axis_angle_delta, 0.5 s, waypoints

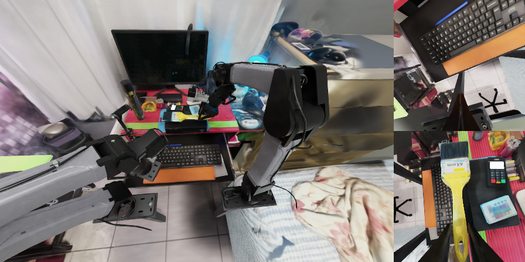R 336 -68 139, 3 53 -85, 99 -16 -6, 32. L 115 149 66, 23 -1 -97, -42 -90 -9, 0. Camera -85 2 570, 60 -8 -79, -9 -100 4

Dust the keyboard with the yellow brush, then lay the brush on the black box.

right position: 2.3 -1.8 -4.9; rotation: 0.97 -0.07 0.25 3.8; gripper: 0.0
left position: -4.1 -10.5 -9.1; rotation: 0.13 -0.12 -0.98 27.2
